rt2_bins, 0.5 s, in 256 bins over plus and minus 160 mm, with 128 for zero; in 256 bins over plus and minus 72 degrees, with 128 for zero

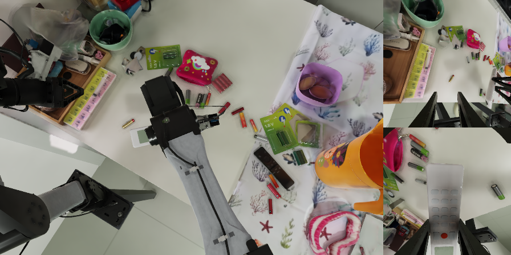R 266 122 124, 13 21 -97, -71 -66 -24, 48. L 224 377 180, 55 -24 -80, 21 -89 40, 37. Camera 155 -8 758, 22 13 -97, 49 -87 0

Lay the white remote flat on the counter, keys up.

0 118 137 90 102 132 136 246 108 209 123 145 164 94 155
